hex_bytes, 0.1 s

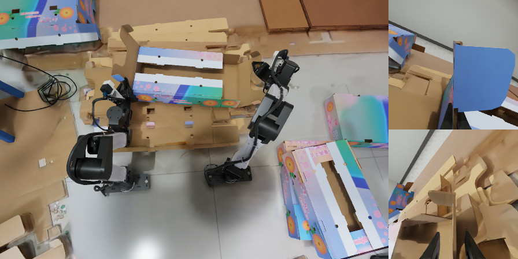R 317 849 660, -37 37 85, 70 72 -1, 28. L -266 785 518, -1 -16 99, 91 -41 -6, 3. Camera 1017, 3 93 36, 100 -3 0

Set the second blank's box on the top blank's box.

7FF8027FB800800800B33800800800800800800FFF
